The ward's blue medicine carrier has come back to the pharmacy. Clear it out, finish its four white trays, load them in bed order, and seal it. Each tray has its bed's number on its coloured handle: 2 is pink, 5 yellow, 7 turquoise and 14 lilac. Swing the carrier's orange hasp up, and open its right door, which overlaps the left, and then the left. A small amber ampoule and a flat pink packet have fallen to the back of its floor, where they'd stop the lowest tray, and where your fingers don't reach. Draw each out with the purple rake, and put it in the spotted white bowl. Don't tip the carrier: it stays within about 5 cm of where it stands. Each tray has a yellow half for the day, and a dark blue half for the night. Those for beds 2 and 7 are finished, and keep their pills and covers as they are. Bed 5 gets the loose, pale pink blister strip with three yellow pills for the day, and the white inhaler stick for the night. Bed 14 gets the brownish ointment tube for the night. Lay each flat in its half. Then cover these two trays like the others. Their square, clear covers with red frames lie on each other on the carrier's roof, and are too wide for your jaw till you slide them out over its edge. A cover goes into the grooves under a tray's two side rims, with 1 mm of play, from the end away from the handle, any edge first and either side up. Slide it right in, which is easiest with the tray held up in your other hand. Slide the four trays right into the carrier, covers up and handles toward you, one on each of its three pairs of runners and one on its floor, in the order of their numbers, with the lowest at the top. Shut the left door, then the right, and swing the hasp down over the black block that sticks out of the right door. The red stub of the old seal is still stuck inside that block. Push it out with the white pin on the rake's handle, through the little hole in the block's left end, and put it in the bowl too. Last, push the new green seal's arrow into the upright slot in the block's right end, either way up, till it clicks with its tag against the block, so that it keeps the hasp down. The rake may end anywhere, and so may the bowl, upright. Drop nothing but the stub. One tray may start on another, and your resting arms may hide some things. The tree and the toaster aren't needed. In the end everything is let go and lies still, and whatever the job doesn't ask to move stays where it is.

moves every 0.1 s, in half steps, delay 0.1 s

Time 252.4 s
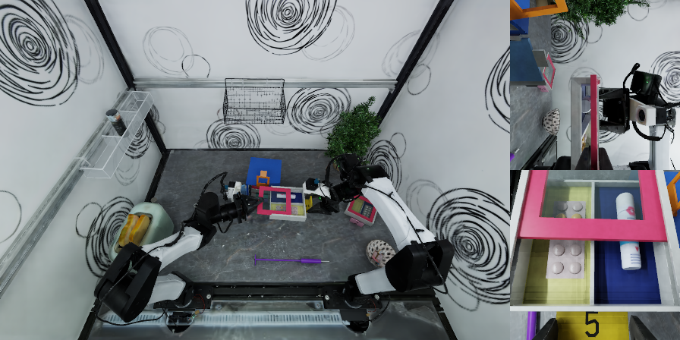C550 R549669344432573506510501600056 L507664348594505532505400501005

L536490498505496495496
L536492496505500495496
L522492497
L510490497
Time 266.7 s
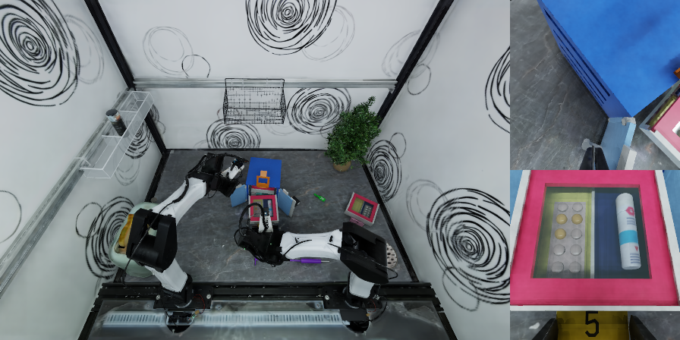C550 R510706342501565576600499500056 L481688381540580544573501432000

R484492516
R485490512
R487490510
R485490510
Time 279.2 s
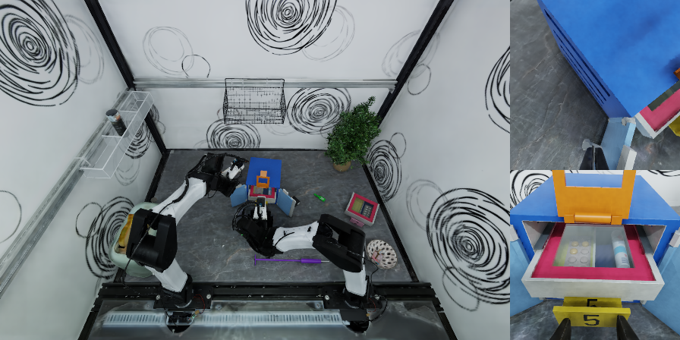C550 R508700363511531595599500489037 L481687381540580544573501432000

R498516569
R495518561
R494520555496496500500
R491518547
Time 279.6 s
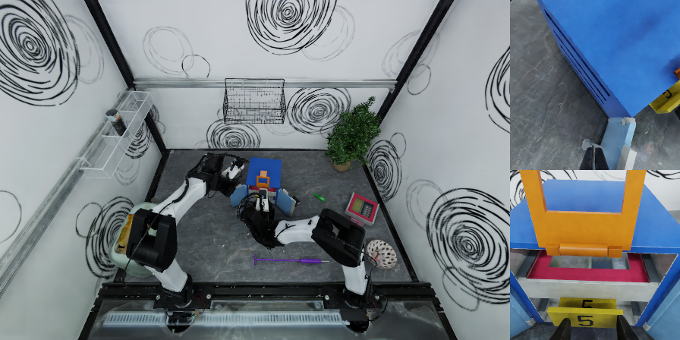C550 R510700372511531595599500489037 L481687381540580544573501432000

R491518545
R493520543
R495520541
R494520533
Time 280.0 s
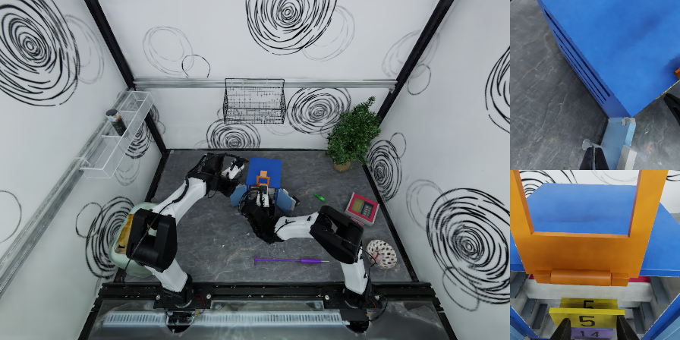C550 R510700377511531595599500489037 L481687381540580544573501432000

R493520525
R490520519
R490520517
R492520517
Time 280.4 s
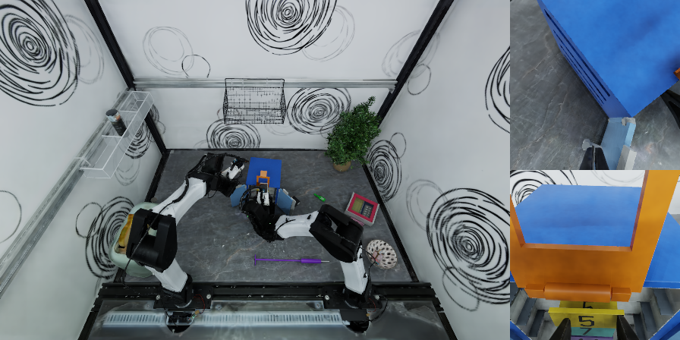C550 R511700378511531595599500489037 L481687381540580544573501432000

R492520517
R494518515
R497514510
R499512510
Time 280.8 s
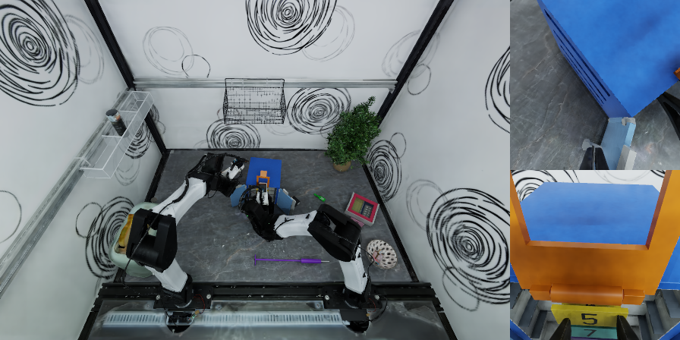C550 R510700379510531595599500490037 L481687381540580544573501432000

R499512510
R498512486496502500500
R498514464496504498500
R504510429494504497534
R512500398491506495534
R532466377489510493518
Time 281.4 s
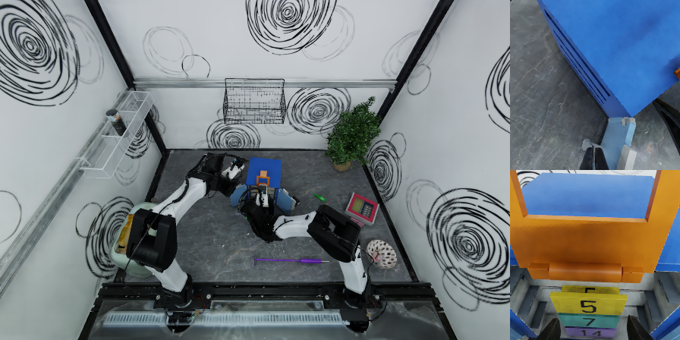C550 R509703375511534594599499489061 L481687381540580544573501432000

R556426379490516497500
R584402393490520501500
R601404403490522501500
R624432423488522501500
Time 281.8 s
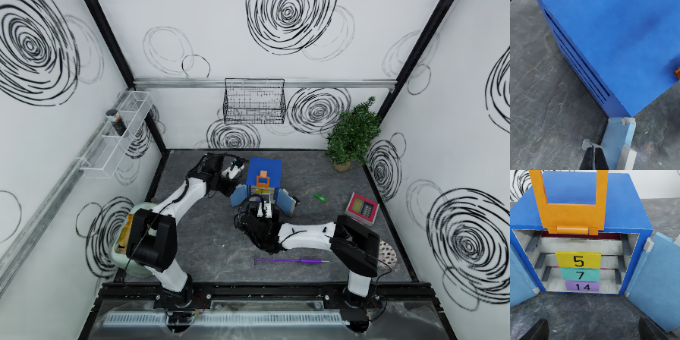C550 R513693359512540591599500487070 L481687381540580544573501432000

R640456437486522502500
R665482448482520498500
R677502451477520497500
R684512456475518495500
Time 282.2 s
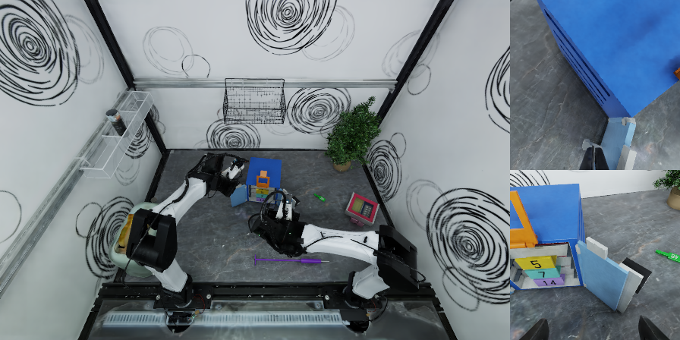C550 R532684350518546587597504478070 L481687381540580544573501432000

R678514457473516497500
R672518456471512495500
R668518456471508495500
R670514456475512497500
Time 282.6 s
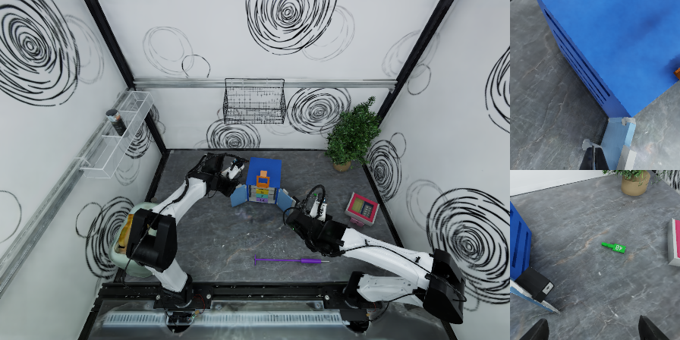C550 R557683347525554580594506467070 L481687381540580544573501432000

R674510457480518498500
R664516460478516499500
R653528462473508497500
R614542491475492497500
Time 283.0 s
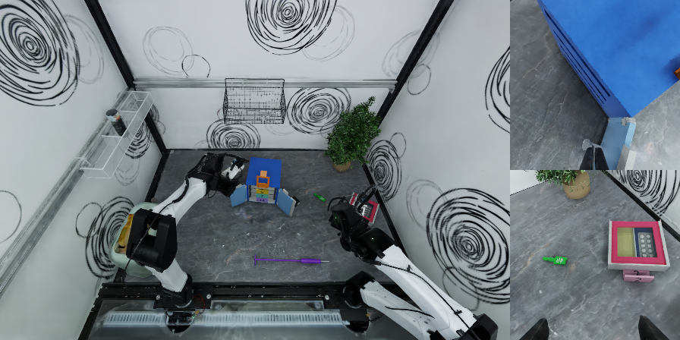C550 R588680343536560572586509450070 L481687381540580544573501432000

R579550523482478498500
R549576559490478499500
R541592578496486500500
R531604577496492502500
